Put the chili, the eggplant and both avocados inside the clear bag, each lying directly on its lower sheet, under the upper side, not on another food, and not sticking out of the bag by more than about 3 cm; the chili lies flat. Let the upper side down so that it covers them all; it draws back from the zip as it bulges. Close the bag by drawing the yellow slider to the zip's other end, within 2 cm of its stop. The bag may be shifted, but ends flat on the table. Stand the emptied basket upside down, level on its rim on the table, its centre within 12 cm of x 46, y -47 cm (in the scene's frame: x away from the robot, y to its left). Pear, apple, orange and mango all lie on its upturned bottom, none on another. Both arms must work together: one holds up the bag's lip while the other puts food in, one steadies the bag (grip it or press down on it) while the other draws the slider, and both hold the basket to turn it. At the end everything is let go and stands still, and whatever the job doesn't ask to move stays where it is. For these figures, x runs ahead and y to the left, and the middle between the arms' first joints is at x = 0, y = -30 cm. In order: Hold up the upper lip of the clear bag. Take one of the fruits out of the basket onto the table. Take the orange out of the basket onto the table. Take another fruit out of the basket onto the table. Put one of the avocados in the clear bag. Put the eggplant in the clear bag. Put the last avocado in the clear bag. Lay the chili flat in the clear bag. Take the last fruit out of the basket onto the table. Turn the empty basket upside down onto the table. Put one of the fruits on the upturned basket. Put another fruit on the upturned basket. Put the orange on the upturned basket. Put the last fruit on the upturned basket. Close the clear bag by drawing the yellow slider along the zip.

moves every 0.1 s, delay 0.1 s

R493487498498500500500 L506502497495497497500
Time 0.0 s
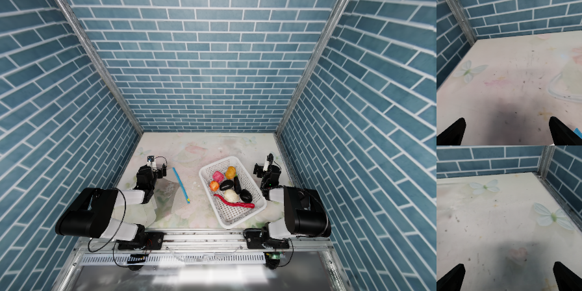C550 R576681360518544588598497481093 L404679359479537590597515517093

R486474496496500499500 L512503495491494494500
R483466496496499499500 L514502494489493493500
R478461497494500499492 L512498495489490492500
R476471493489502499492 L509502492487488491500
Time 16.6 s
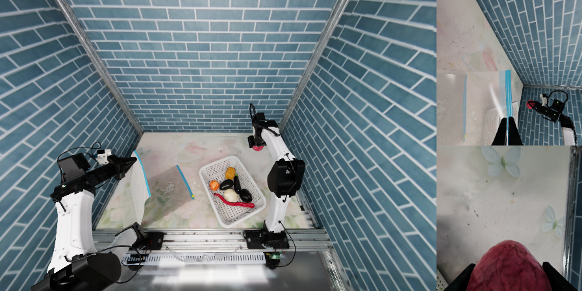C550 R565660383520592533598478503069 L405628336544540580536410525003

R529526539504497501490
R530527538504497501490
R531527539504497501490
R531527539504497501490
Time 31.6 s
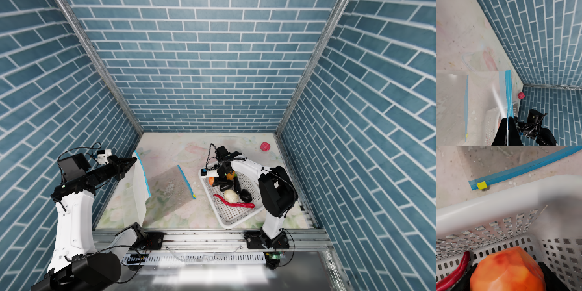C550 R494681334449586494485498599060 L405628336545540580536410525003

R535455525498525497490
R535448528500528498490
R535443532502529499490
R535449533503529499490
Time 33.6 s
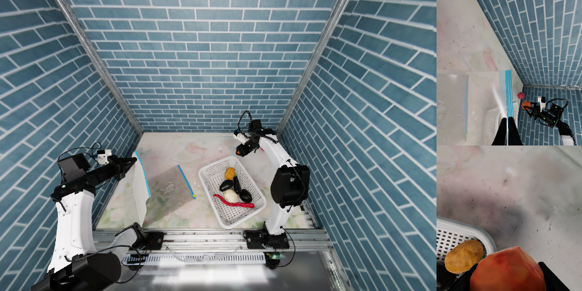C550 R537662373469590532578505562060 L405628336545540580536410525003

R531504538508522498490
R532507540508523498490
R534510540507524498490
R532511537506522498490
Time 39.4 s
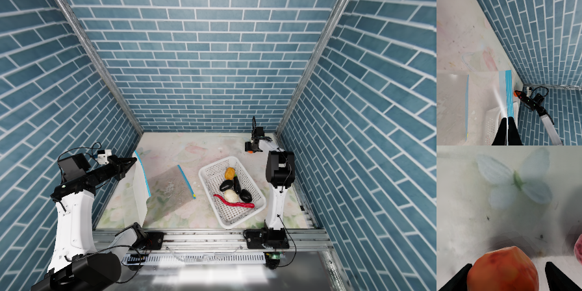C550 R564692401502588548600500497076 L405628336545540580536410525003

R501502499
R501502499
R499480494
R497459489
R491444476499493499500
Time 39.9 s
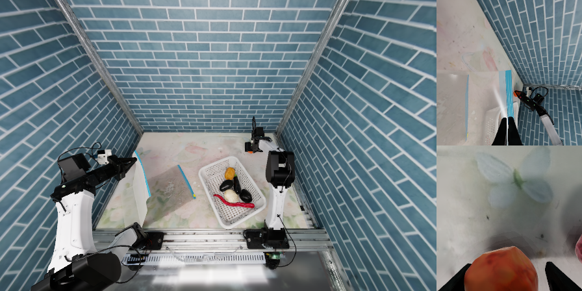C550 R564693400502589546600500497076 L405628336545540580536410525003

R486427468500488498500
R488432476503489499505
R481439467501483498505
R475453456497478498500
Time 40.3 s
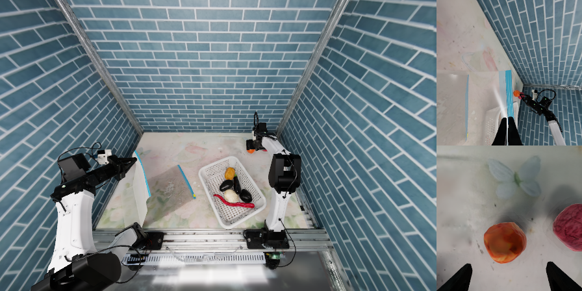C550 R563678394501588547600498502080 L405628336545540580536410525003

R471464448494475498500
R471465446494475498500
R473467452496477499500
R474474451496478499500
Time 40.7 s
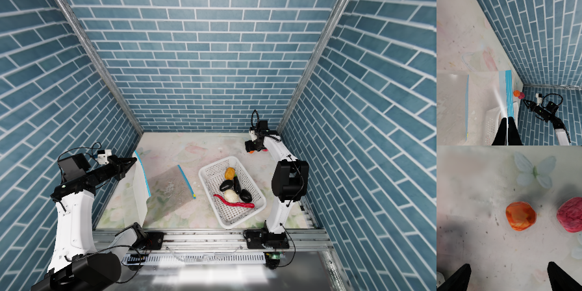C550 R558668383496590543598495520081 L405628336545540580536410525003

R473481449495478499500
R473485448495479499500
R473487449496478499500
R474489448497479499500
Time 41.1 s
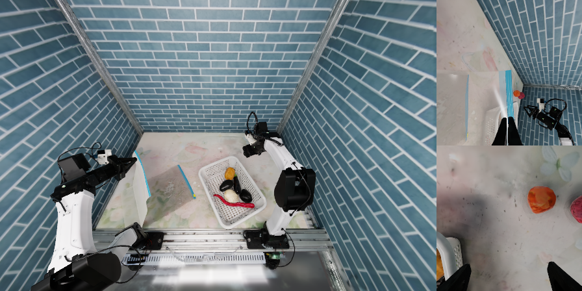C550 R551664371491592537593494537081 L405628336545540580536410525003

R474491448497479500500
R474491448497479500500
R474492448497479500500
R475493448496479500500
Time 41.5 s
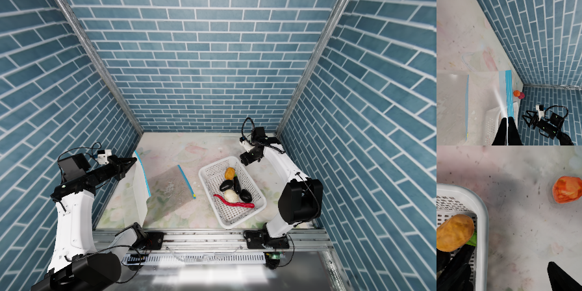C550 R545663357487594533585494552081 L405628336545540580536410525003

R475494447496479500500
R476495446495479500500
R476496446495479499500
R477499445495479499500
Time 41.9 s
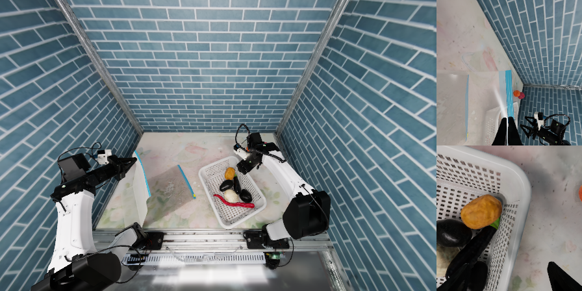C550 R538662344483595527574494567081 L405628336545540580536410525003

R478503445494480499500
R481505446494481499500
R482509449494481499500
R483512451495481499500
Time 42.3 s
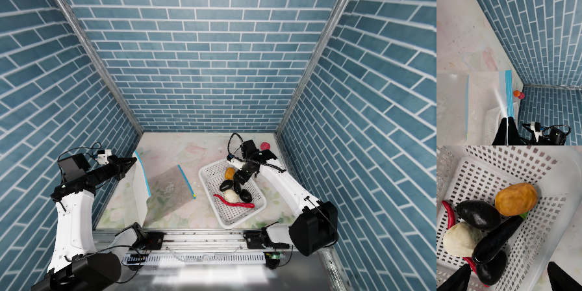C550 R531663331481596521561494579081 L405628336545540580536410525003

R484514454495482500500
R488511463496486500500
R490510472497489501500
R491509477497491501500
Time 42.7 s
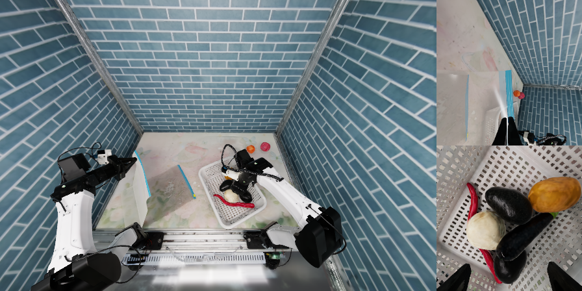C550 R526668320481597514548497587081 L405628336545540580536410525003

R492510479498491501500
R493508481498492502500
R494506483498493502500
R494504484499493502500
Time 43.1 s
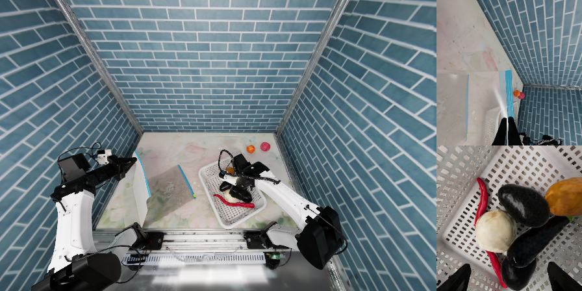C550 R524672316481598511543498590081 L405628336545540580536410525003

R494504484499493502500
R495504484498493502500
R496504485498494502500
R496503486498494502500
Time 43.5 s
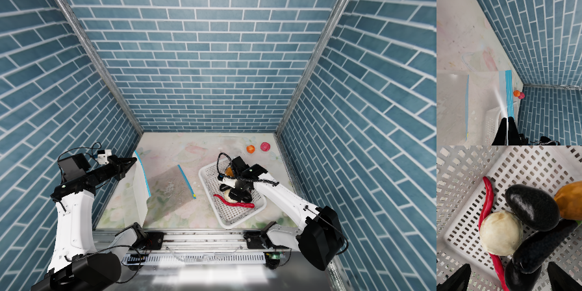C550 R523674314481598511540498591081 L405628336545540580536410525003

R497501487498495502500
R498499488498495502500
R498498489498496502500
R499498488498496502500
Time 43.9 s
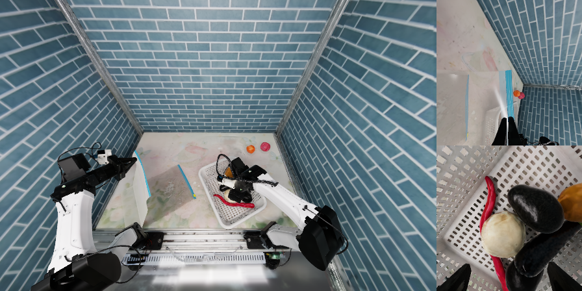C550 R522675314481598511540498592081 L405628336545540580536410525003

R499498489498496502500
R499498488498496502500
R499499488498496502500
R499498489498496502500
R499499488498496501500
R498498488498496502500
R499498489498496501500
R499498489498496501500
R499498489498497502500
R500498489498497502500
R500498489498497501500
R500498489498497501500
R500499489498497501500
R500499489498497501500
R500499489498497501500
R500498489498497501500
R500499490498497501500
R500499490498497501500
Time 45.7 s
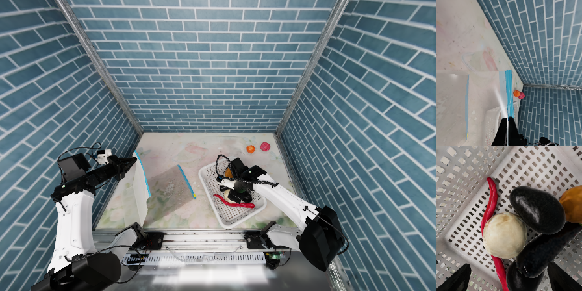C550 R522674313481597511539497592081 L405628336545540580536410525003

R501500491497497501500
R501500490497497501500
R501500491497497501500
R500504490501493496500
R499508489504488491500
R498511489508485487500
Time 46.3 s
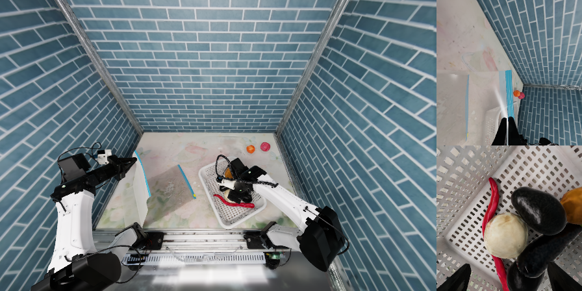C550 R521675312481598511536497593081 L405628336545540580536410525003

R500512493510484485500
R503517498510486485500
R504521502510488485500
R505531506507492489500
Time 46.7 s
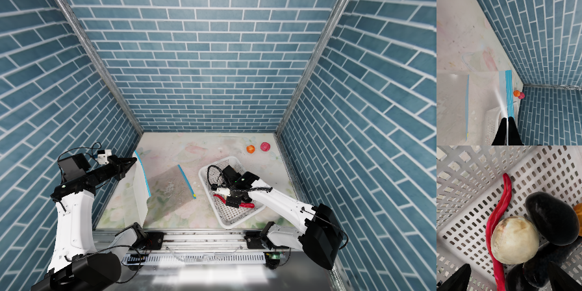C550 R519678310490598517520485597081 L405628336545540580536410525003

R504537509504495493500
R503533510503497496500
R500526509502498498500
R501516504
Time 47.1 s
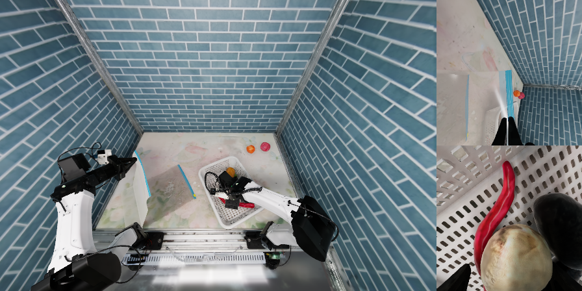C550 R519689312496598521514479597081 L405628336545540580536410525003

R502508501
R503504499
R503504499
R503504499499498499460
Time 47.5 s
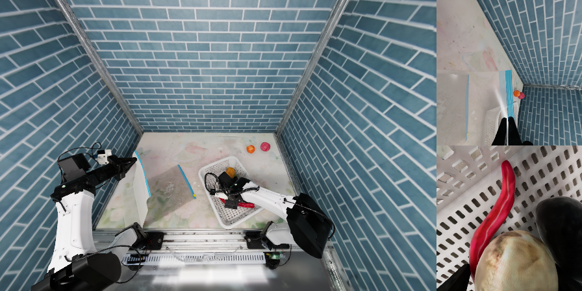C550 R519691312496598522514479597081 L405628336545540580536410525003

R503504498499498499460
R503504498499498499460
R504507497498498498460
R508511493496498495460
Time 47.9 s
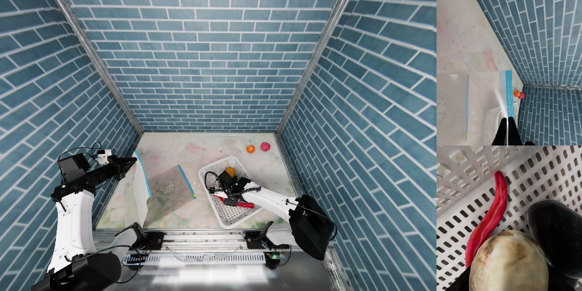C550 R518689314494597525515477596067 L405628336545540580536410525003

R508509493497498496460
R508509493497498496460
R505488485496499496490
R502467477496499496490
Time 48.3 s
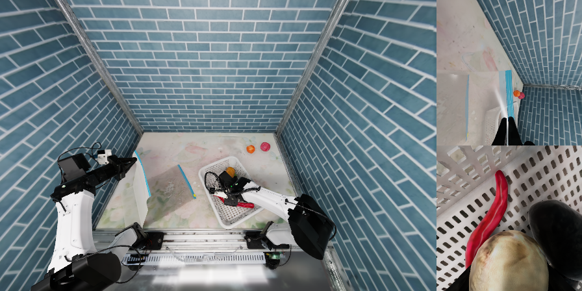C550 R518689314494597524515477596067 L405628336545540580536410525003

R506448477496505496490
R510434481498512498490
R520434488498520498490
R530440488497525496490
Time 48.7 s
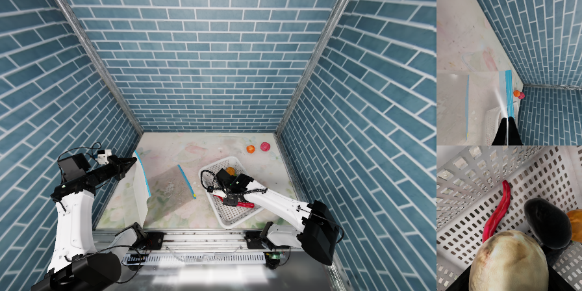C550 R516674310494597524519477596067 L405628336545540580536410525003

R540450489495527495490
R547456490496529495490
R554468492496528495490
R556477492497526495490
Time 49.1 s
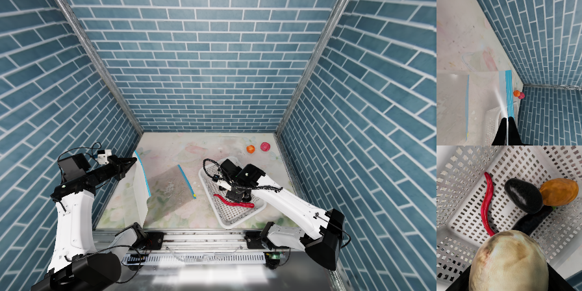C550 R525658310501597523545479587067 L405628336545540580536410525003

R547485492497520496490
R545490493498518497490
R545492494499517498490
R545494495499516498490
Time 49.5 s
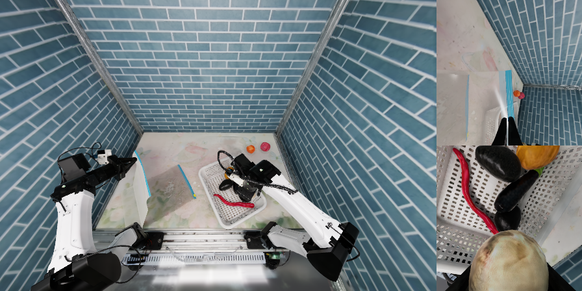C550 R537655310506598521561480576067 L405628336545540580536410525003

R547497494499516498490
R547501492497515497490
R544502492496513497490
R543502492496512498490
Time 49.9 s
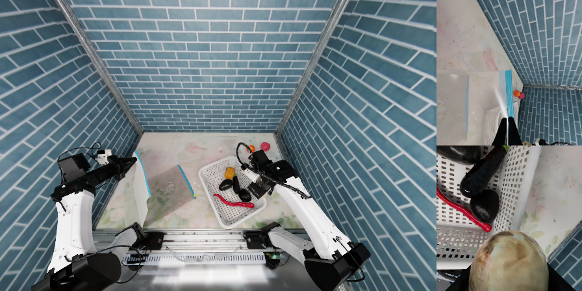C550 R552653311511597520577479560067 L405628336545540580536410525003

R543502493497512499490
R540502492497511499490
R537505493497511500490
R537509494497512500490
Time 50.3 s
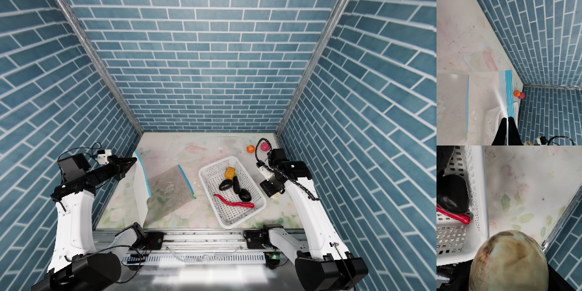C550 R567653311517597516587478543067 L405628336545540580536410525003

R530510496498510501490
R528518498498511501490
R526525500498512501490
R522525500498511501490
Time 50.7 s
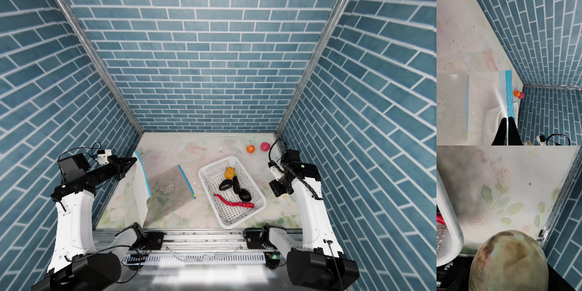C550 R578657310520597512593478528067 L405628336545540580536410525003

R521528501499512501490
R520531502501513501490
R519533501501514501490
R520536502501516501490
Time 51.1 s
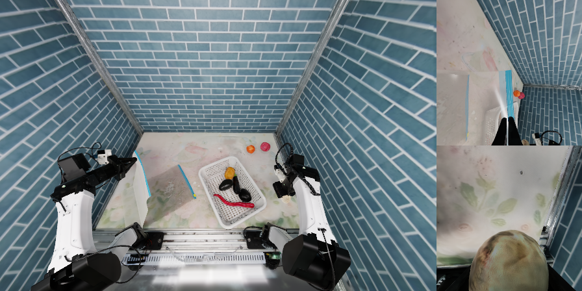C550 R587668309520598506597479513067 L405628336545540580536410525003

R519535504502516500490
R519534504502516500490
R513531503502512500490
R508526504502508499490
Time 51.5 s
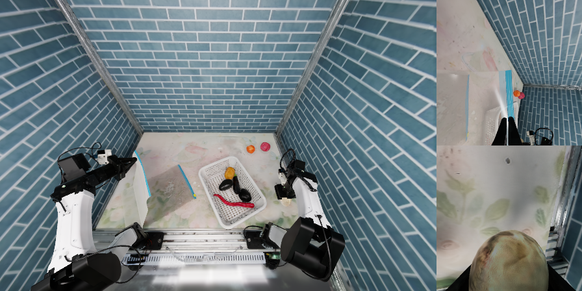C550 R591678309520598504598480500067 L405628336545540580536410525003

R504522503502504499490
R503519501501503500490
R503516500
R502511499
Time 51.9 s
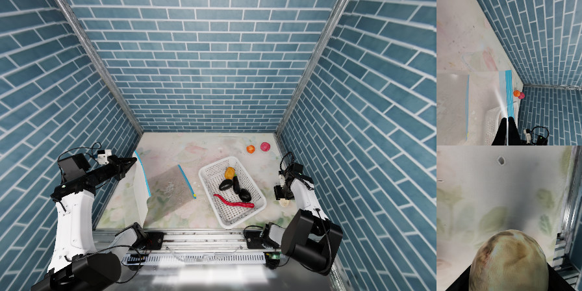C550 R593685310521598505598479495067 L405628336545540580536410525003

R501509498
R500509497
R499511496
R499513495
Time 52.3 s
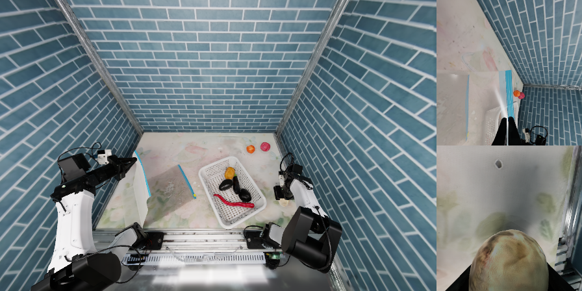C550 R593687311522597506598479494067 L405628336545540580536410525003

R499513495
R499509495
R499506495
R499503496
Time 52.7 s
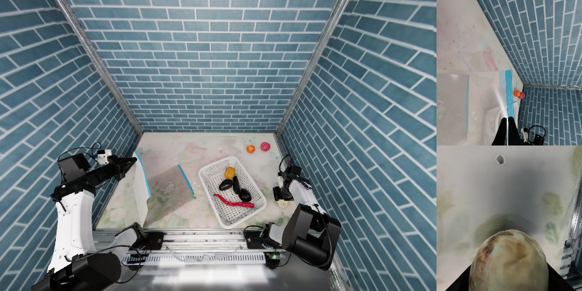C550 R593690311521598506598479494067 L405628336545540580536410525003

R499503495
R499503494
R498504494
R498504494
R498503494
R498504494
R498504493497501501490
R498504493497501501490
R498503493
R498503493
R498503494
R498503493
R498503493
R498503493
R498503493
R498503493
R498503493
R498502495
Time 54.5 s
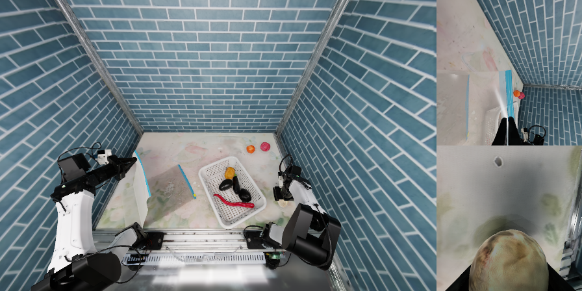C550 R594690311522597506598479494067 L405628336545540580536410525003

R499502496
R500501497
R500501497
R499501497
R499501497
R500505497
R500509497
R500508498499500500518
R499506497499500500518
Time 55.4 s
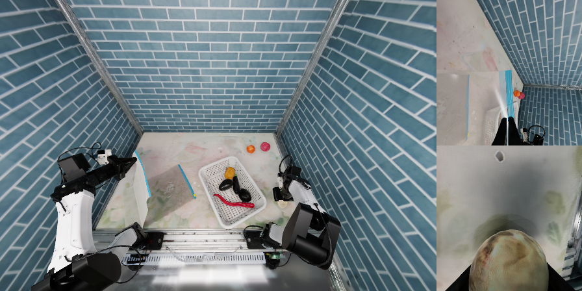C550 R593691311521598505598479493067 L405628336545540580536410525003

R500506497499500500516
R501502499
R502500501
hold
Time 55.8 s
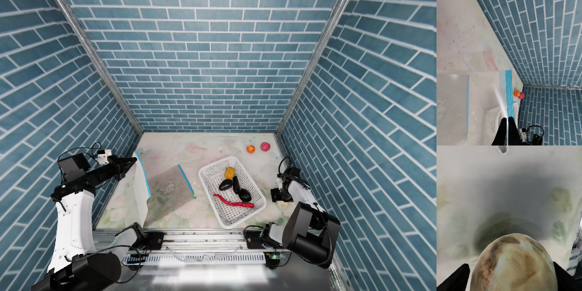C550 R593693310521598504598480494083 L405628336545540580536410525003

R497478504
R494455508
R486434508505496500500
R480424505509493500500
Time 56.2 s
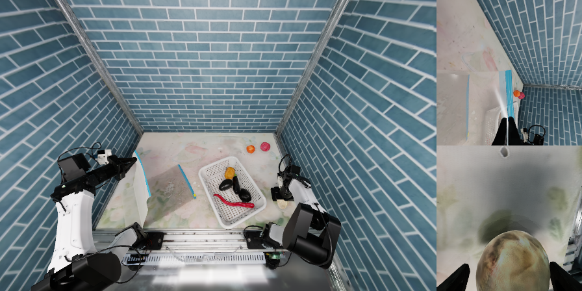C550 R592687311521598504598480494083 L405628336545540580536410525003

R470428492510489502495
R463434486509487505495
R455446485509485506495
R449453486511483506500
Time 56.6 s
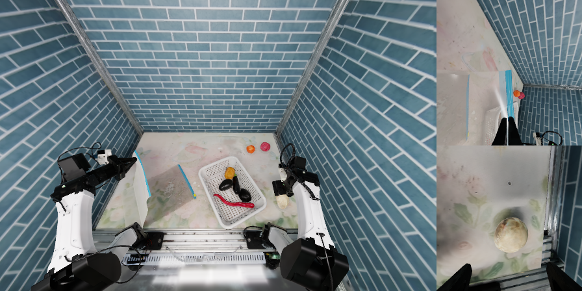C550 R585664312522596519598478500079 L405628336545540580536410525003

R447469486510484506500
R449480487510488505500
R453487489509491505500
R455492491509494504500
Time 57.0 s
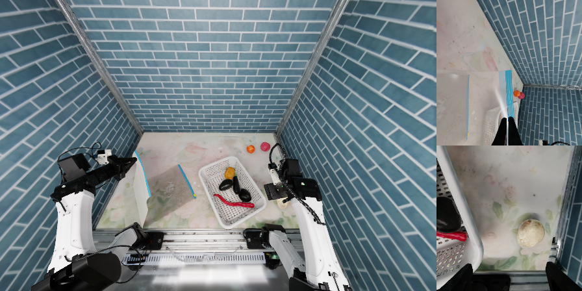C550 R568655309512594533596481518077 L405628336545540580536410525003

R458496490509496504500
R460499491509498503500
R476498495508502502500
R478503497509503502500
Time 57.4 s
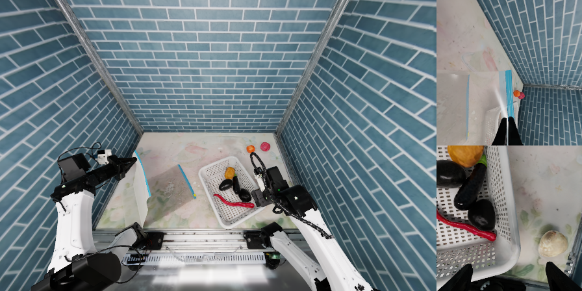C550 R550654304501591542593483533077 L405628336545540580536410525003

R477508498511502502500
R474508499512498503500
R481515504514499505500
R488522509515500506500
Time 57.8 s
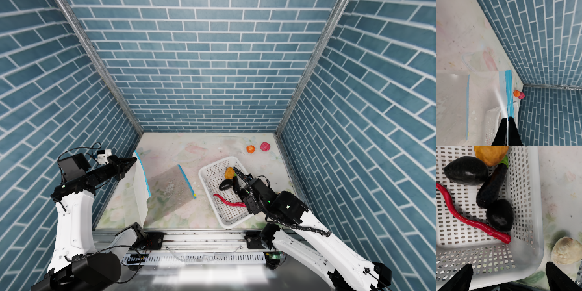C550 R544659301500589546591481537077 L405628336545540580536410525003

R490527509515498505500
R489522511514496505500
R489513515513497506500
R490508516512498506500
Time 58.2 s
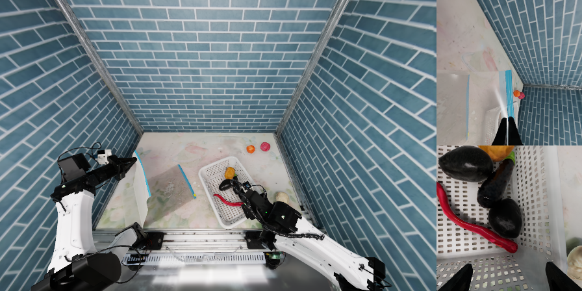C550 R543671300497585552590480539077 L405628336545540580536410525003

R491505515510497505500
R492502514509497504500
R493500512508497503500
R493500511508497503500
